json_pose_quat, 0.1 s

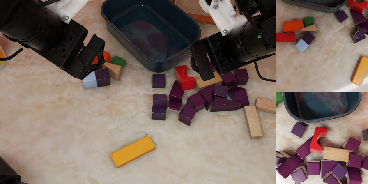R 316 -34 175, 39 33 -86, 65 -76 0, 93. L 216 199 246, 45 -19 -87, -39 -92 -1, 93. Camera -128 10 699, 53 13 -84, 24 -97 0
{"right": {"position": [0.316, -0.034, 0.175], "rotation": [0.090, -0.904, -0.337, -0.248], "gripper": 0.093}, "left": {"position": [0.216, 0.199, 0.246], "rotation": [0.047, 0.948, -0.195, 0.247], "gripper": 0.093}}

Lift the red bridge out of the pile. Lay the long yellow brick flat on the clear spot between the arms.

{"right": {"position": [0.317, -0.033, 0.174], "rotation": [0.088, -0.905, -0.335, -0.246]}, "left": {"position": [0.215, 0.198, 0.245], "rotation": [0.048, 0.948, -0.197, 0.245]}}
